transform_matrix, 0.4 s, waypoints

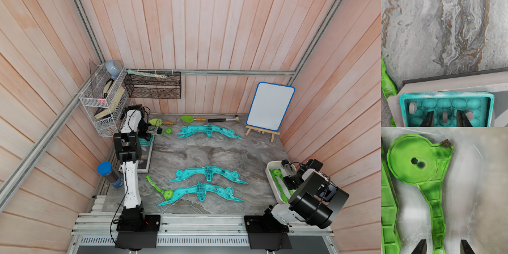R 196 -491 34, 26 -17 -95, 19 -96 22, 30. L 468 331 67, -3 -17 -99, -99 11 1, 21. Camera -128 67 886, 65 -1 -76, 0 -100 1
right matrix: 0.947 0.194 0.256 0.196 0.241 -0.956 -0.167 -0.491 0.212 0.220 -0.952 0.034; gripper: 0.030
left matrix: -0.104 -0.994 -0.026 0.468 -0.980 0.107 -0.169 0.331 0.171 0.008 -0.985 0.067; gripper: 0.021

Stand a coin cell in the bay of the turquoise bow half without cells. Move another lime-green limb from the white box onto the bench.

right matrix: 0.953 0.190 0.237 0.192 0.231 -0.960 -0.158 -0.489 0.198 0.205 -0.959 0.015
